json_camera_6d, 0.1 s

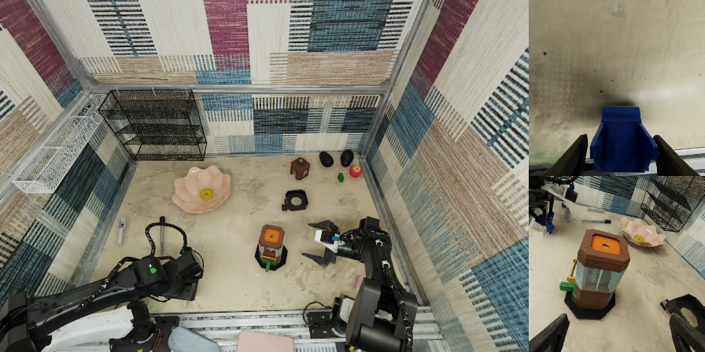R 144 206 789, -89 -10 44, 28 -89 37, 92. L -256 365 796, 3 49 87, 99 9 -9, 59. Camera 893, -1 -64 -77
{"right": {"position": [0.144, 0.206, 0.789], "rotation": [-0.356, -0.450, -0.819, 0.277, -0.888, 0.368], "gripper": 0.092}, "left": {"position": [-0.256, 0.365, 0.796], "rotation": [0.118, -0.868, 0.481, 0.992, 0.087, -0.088], "gripper": 0.059}}

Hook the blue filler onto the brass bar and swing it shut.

{"right": {"position": [0.144, 0.205, 0.789], "rotation": [-0.356, -0.450, -0.819, 0.277, -0.888, 0.368], "gripper": 0.092}, "left": {"position": [-0.256, 0.365, 0.796], "rotation": [0.118, -0.868, 0.481, 0.992, 0.087, -0.088], "gripper": 0.029}}
